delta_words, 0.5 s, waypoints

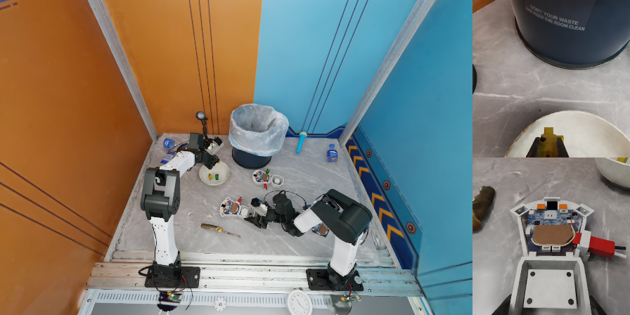R 66 847 371, -86 44 27, 30 1 95, 54. L -90 773 625, 50 72 48, 70 -1 -71, 12. Camera 865, 1 77 64, 100 -1 0

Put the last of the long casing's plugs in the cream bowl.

R right 7 down 16 near 7 tipnear 3 tipright 3 close 41 L left 1 down 1 near 18 tipaway 0 open 25
